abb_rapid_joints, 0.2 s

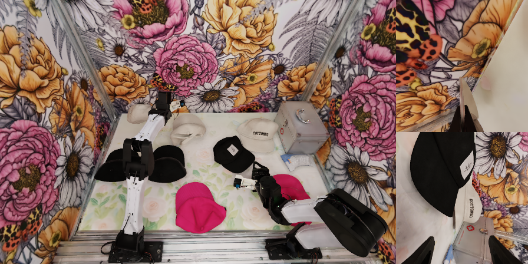R joints 33 79 8 51 29 -81, 306 -203 79, 95 4 -31, 31 3 95, 69. L joints -10 140 126 -19 -22 73, 669 251 158, 83 24 -50, -46 -19 -87, 4. Camera -133 58 866, 65 0 -76, -2 -100 -1
T_ROB_R: MoveAbsJ [32.6,78.9,7.6,50.7,28.6,-80.6], vmax, fine, tool0;
T_ROB_R: g_MoveTo 68.8;
T_ROB_L: MoveAbsJ [-9.6,139.7,126.1,-18.7,-22.2,73.2], vmax, fine, tool0;
T_ROB_L: g_MoveTo 3.7;

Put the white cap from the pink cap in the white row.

T_ROB_R: MoveAbsJ [32.4,78.8,7.7,51.0,28.1,-80.7], vmax, fine, tool0;
T_ROB_R: g_MoveTo 69.8;
T_ROB_L: MoveAbsJ [-7.1,144.9,133.4,-22.6,-28.5,70.4], vmax, fine, tool0;
T_ROB_L: g_MoveTo 0.0;
